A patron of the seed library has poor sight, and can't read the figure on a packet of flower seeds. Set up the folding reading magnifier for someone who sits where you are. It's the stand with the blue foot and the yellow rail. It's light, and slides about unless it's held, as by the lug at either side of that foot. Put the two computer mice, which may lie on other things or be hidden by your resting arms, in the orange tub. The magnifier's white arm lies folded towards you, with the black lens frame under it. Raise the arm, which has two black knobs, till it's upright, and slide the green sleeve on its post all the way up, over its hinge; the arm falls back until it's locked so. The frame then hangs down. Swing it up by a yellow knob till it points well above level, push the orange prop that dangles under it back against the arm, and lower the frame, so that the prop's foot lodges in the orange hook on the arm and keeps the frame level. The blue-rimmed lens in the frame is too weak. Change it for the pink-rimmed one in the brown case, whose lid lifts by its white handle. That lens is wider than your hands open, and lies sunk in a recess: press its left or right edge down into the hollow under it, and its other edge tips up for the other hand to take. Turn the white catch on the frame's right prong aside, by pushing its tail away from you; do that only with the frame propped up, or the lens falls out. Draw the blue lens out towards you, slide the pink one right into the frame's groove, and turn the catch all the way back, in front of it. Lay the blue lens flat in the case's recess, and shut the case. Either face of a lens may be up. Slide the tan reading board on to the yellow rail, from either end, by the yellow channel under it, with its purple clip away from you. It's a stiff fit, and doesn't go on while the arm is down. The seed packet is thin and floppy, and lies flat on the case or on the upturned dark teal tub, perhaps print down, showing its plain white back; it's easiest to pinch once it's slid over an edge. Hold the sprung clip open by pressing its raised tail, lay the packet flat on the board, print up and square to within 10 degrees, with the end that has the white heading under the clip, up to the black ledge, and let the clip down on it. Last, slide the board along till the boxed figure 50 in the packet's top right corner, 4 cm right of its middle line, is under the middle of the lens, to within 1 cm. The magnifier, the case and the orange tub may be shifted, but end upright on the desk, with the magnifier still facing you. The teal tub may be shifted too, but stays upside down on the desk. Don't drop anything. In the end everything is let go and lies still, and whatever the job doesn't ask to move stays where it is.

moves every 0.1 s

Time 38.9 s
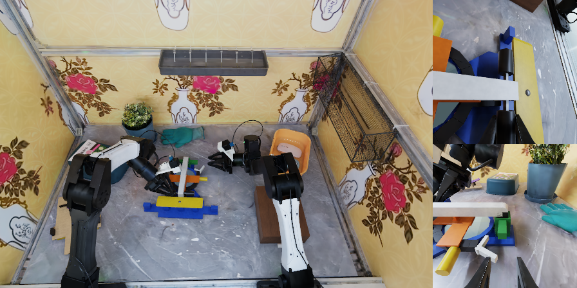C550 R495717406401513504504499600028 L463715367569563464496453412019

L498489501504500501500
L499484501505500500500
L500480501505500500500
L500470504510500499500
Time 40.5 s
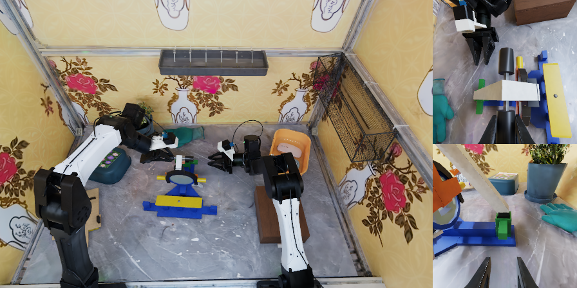C550 R495717406401513504504499600028 L464682387569572509494518402019

L504473558534500496500
L504477555531500496500
L503481551527500496500
L502486546524500496500
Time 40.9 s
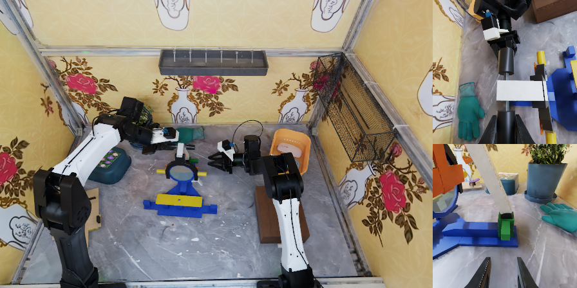C550 R495717406401513504504499600028 L465677396570567524494538408019

L502489541520500496500
L502491537517500497500
L502494534515500497500
L501495533514500497500
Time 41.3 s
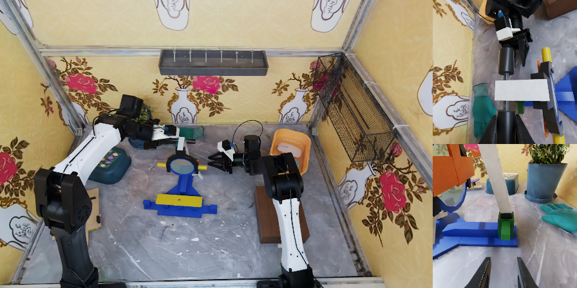C550 R495717406401513504504499600028 L465675401570564530495547412019

L501496532514500497500
L501496531513500497500
L501497527511500497500
L501498524509500497500
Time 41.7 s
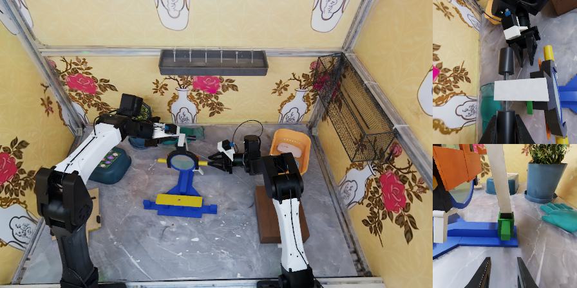C550 R495717406401513504504499600028 L465675404571562534495552415019

L501499521508500497500
L501499520507500497500
L500499519506500497500
L500499518506500498500
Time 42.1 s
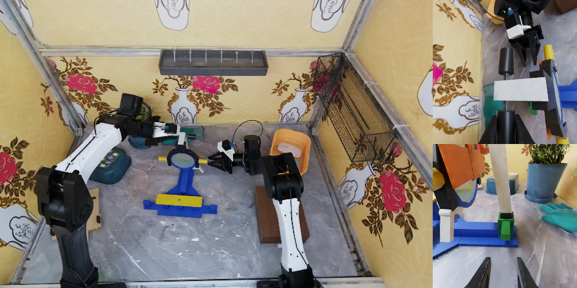C550 R495717406401513504504499600028 L465674406571561536495555416019

L500500515505500498500
L500500510503500498500
L500501506
L500501502
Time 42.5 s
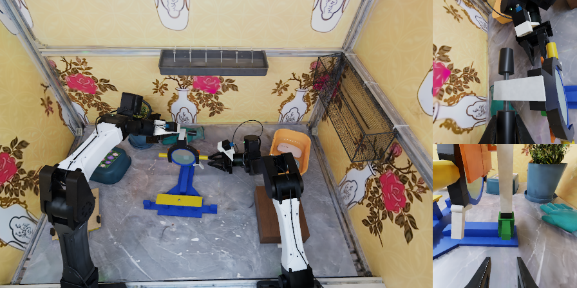C550 R495717406401513504504499600028 L465674410571558539496559419019

hold
L500502497
L500501497
L500501497
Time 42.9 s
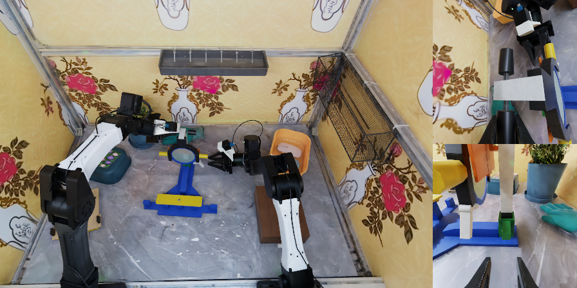C550 R495717406401513504504499600028 L465674410572558539496559420019

L501501497
L500502497
L500501497
L501501498
L501501498
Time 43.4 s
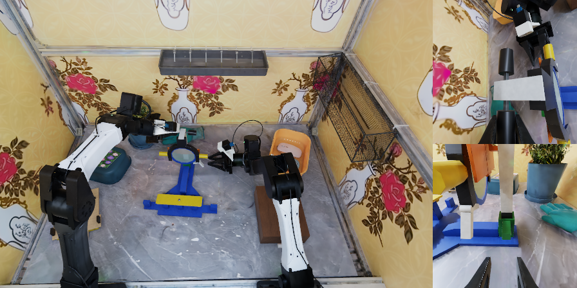C550 R495717406401513504504499600028 L465674410572558538496559419019

L500501498
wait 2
R492501502
R485502503500501500500
R478504503
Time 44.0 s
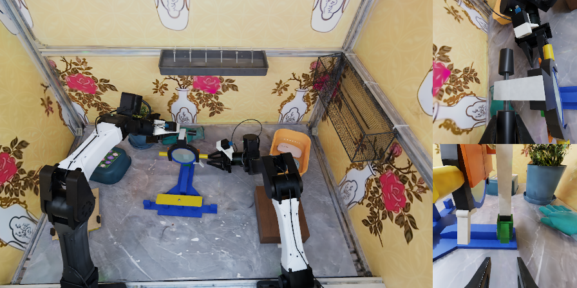C550 R493715407401513504504498600028 L465674410572558538496558419019

R474508502
R482511502
R486515503497502500500
R489517502496502500500
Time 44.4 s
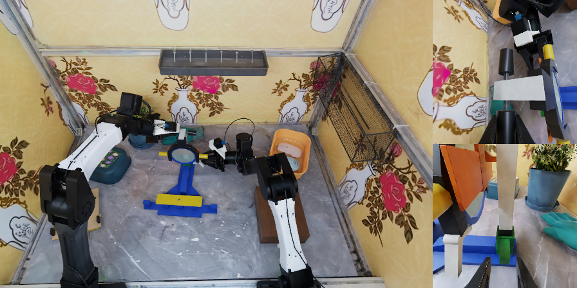C550 R486714408401513504504496600028 L465674410572558538496558419019

R488517502497502500500
R489515501497501500500
R490514500
R491514501
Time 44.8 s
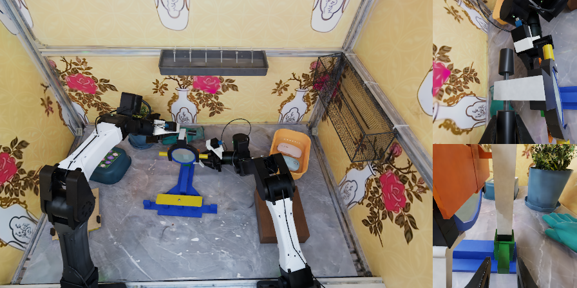C550 R483715408401513505504497600028 L465674410572558538496558419019

R491515501
R490516500
R489517500497501499500
R492516500
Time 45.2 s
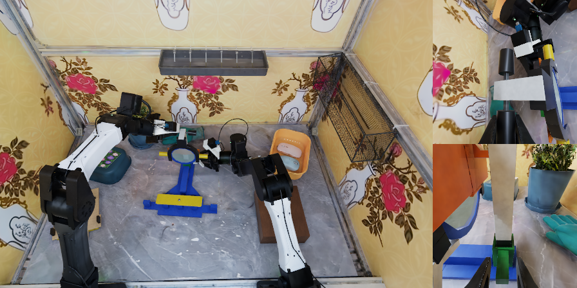C550 R480715408401513505504497600028 L465674410572558538496558419019

R495515500
R498516500497501500500
R500516500497501500500
R500516499
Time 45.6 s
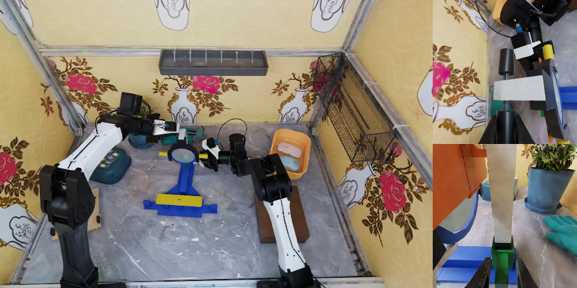C550 R480715408401513505505497600028 L465674410572558538496558419019

R500515499497500500495
R499513499498500499495
R499508499498500500490
R499501500500500500490
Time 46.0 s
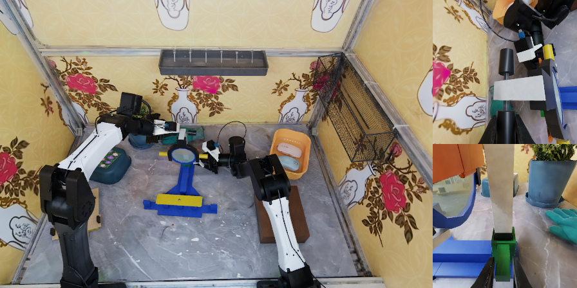C550 R480719408401513505505500600018 L465674410572558538496558419019

R499499500500500500490
R499499500501500500492
R499499500501500500493
R499499500501500500495
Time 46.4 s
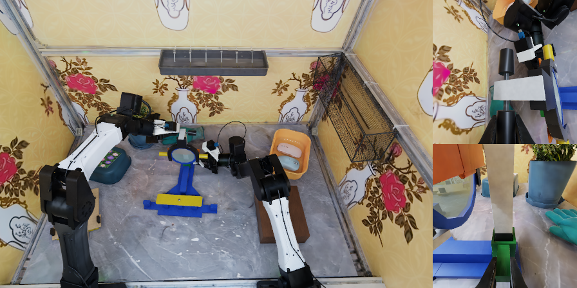C550 R480719408401513505505500600014 L465674410572558538496558419019

R500499500501500500495
R500499500501500500505
hold
hold
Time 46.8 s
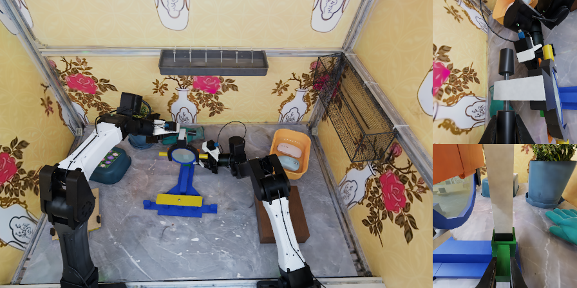C550 R480719408401513505505500600014 L465674410572558538496558419019

hold
R500493500
R500486500
R500480500
R500473500
R500467499
R500460499
R500462499
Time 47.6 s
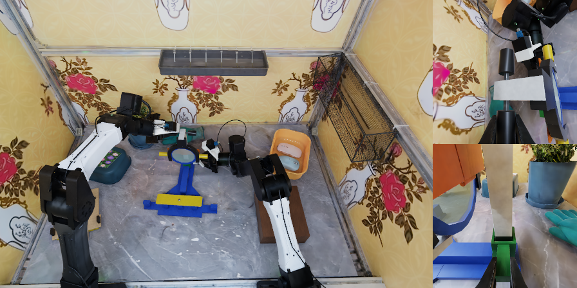C550 R480717408401514505505500600014 L465674410572558538496558418019

R500466499
R500472499
R500474499
R500474499
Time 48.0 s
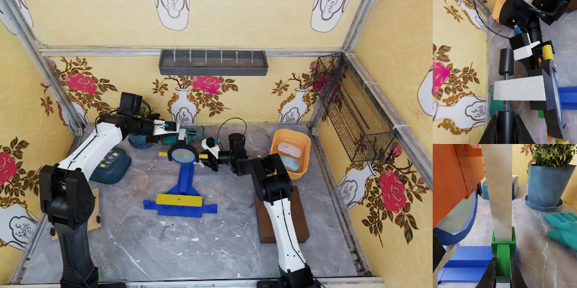C550 R480714408401514505505500600014 L465674410572558538496558418019

R500476499
R500482499
R500487500
R499488500
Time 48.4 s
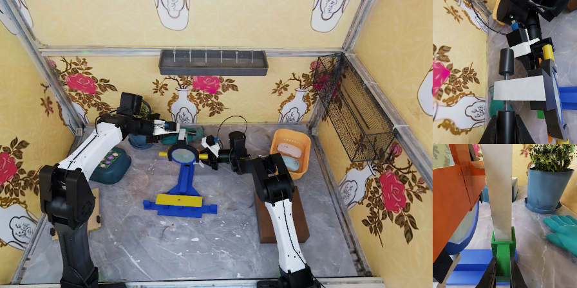C550 R480712408401515506506500600014 L465674410572558538496558418019

R499489500
R500489501
R499490501
R499491501
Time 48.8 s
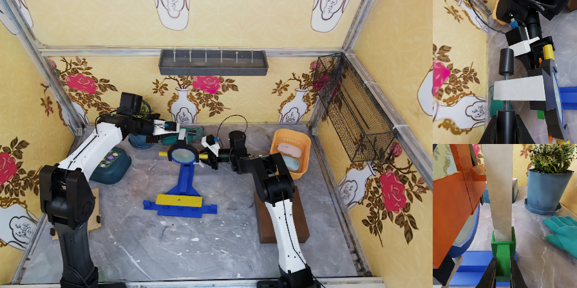C550 R480711408401514506506500600014 L465674410572558538496558419019

R500493501
R500495501
R500498501
R500498501
R500498501
R500498501
R500498501
R500498501
R500498501
R500498501
R500498501
R500498501
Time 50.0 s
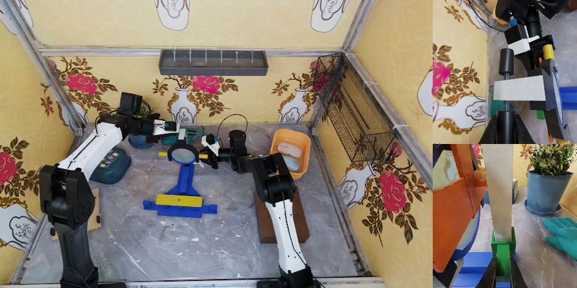C550 R480710408401514506506501600014 L465674410572558538496558419019

R500498501 L500500500500501500517
R500498501 L501500500501501500517
L501499501501501500512
L502494504504501499500
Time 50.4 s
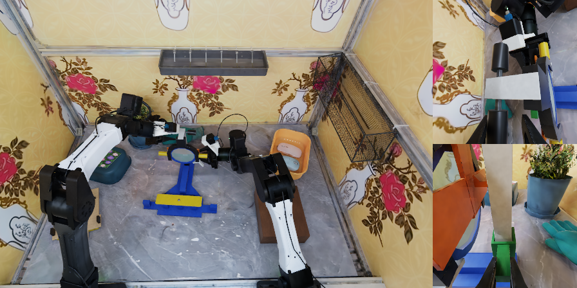C550 R480709408401513506505499600014 L465676409571560537497555416035

L502494504504502499500
R500502500 L502494504504502499500
R500503500499500499514 L492486499504502499500
R500503500499500499511 L482479493504502499500
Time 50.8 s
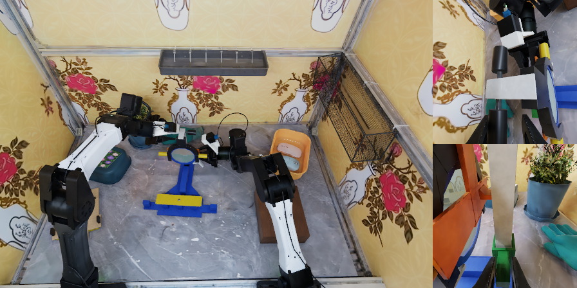C550 R479705409401511504504495600022 L464676409571560537496555417036

R501508499498501498507 L474472487503502499500
R503525495492502496500 L470464482504502499500
R503534495490502495500 L474477477505502498500
R503533496490503495500 L480495475507503498500
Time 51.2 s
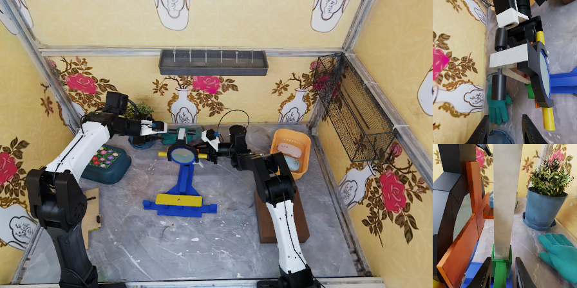C550 R479702408401510504503493600026 L454673406569561538498555416036

R502529498492502496500 L488508478507504498500
R512522499494502497500 L490515485509504498500
R521515500496502498500 L489514490512503497500
R523511499497501498500 L488508492513503497500
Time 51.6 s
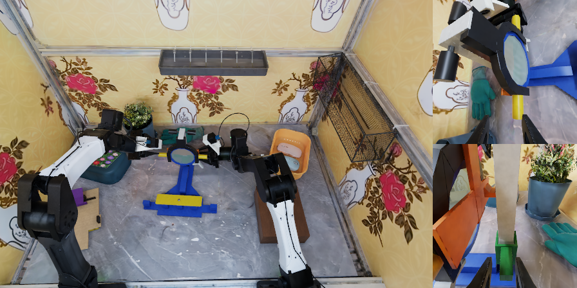C550 R482708407401513505505499600026 L449686398569562536497552415036

R528503500 L488504493515503497500
R528494498 L488504494516503497500
R524490495 L490504493515503497500
R528481489502498502500 L495494498513503498500
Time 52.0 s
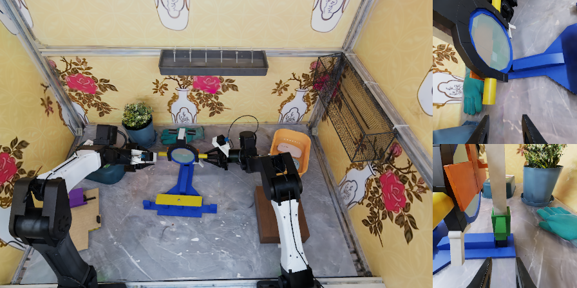C550 R491712408401515507508502600026 L444695394570560539498556417036

R532472485503499503500 L500483504512503498500
R537468481504500504500 L503476505511503498500
R526470487505499503500 L503478503509503497500
R523470484505499504500 L503479501508503497500
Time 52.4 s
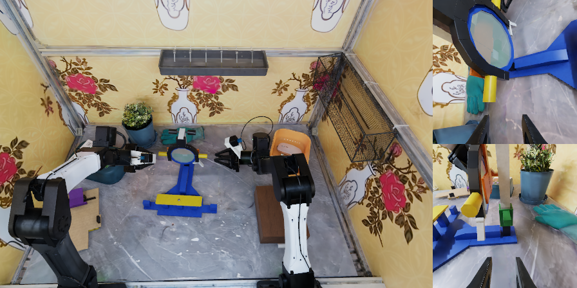C550 R503707404402514511512503599026 L444695395570559541497559420036

R523469480505500504500 L503480501508503498500
R527468473504501504500 L502483500506502498500
R518459472505502505495 L501490500504501499500
R507453471506504506495 L500497500
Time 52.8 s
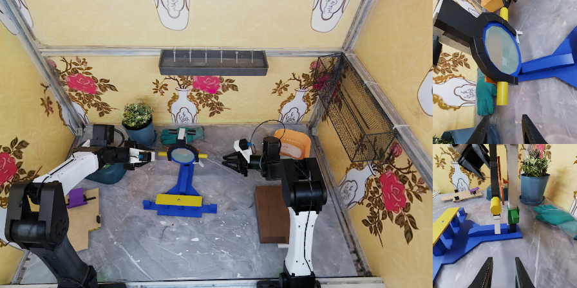C550 R510702396402512515516504599022 L444690395572554543497565424036

R496454469506503506490
R493463481506502505490 L499503500
R488469490506503504491 L499503499
R485475494504503503493 L500503499
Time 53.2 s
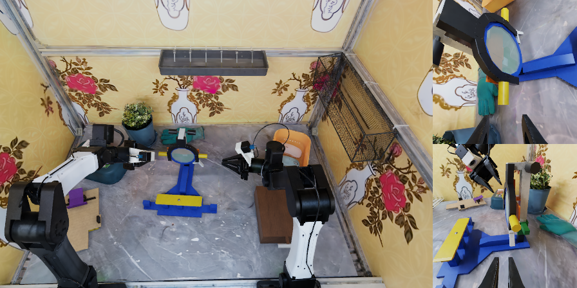C550 R508694388402508518518502598008 L444690395572554543497565424036

R482479492503503502495 L500503499
R483477494504503502495 L500502500
R487478496504503502500
R491481498504503502500
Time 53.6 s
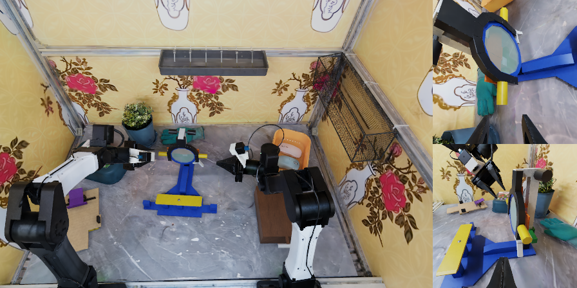C550 R503692386402507519519502598000 L444690395572554543497565424036

R492484498503503502500
R492484497503503502500
R491484496503502502500
R491482497504502502500
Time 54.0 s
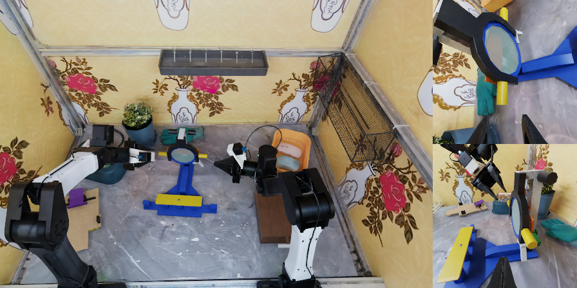C550 R501691384402507520520503598000 L444690395572554543497565424036

R494483498504502502500
R496485500504502502500
R498487500504501502500
R498487500504501501500
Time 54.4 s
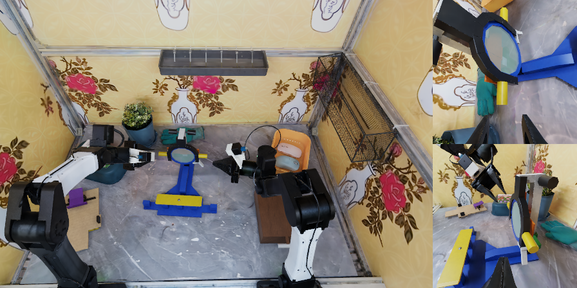C550 R500690384402506521521502598000 L444690395572554543497565424036

R498488500503501501500
R498488500503501501500
R498490500
R499494500
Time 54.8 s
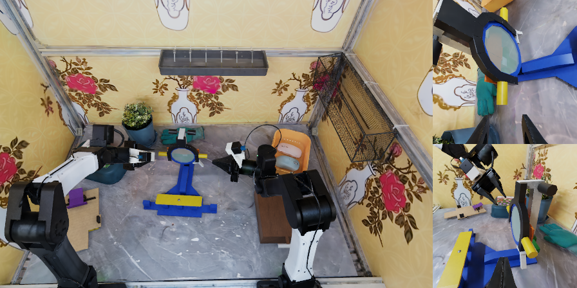C550 R500687384403505522522500598000 L444690395572554543497565424036

R500497500
hold
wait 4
L505504505499501500500
L511508510499502500500
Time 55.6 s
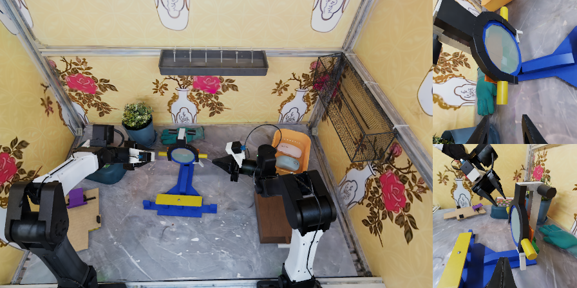C550 R500687384403505522522500597000 L444690395572555543497565424036

L516512515
L520515516500502500500
L522514516
L521511517
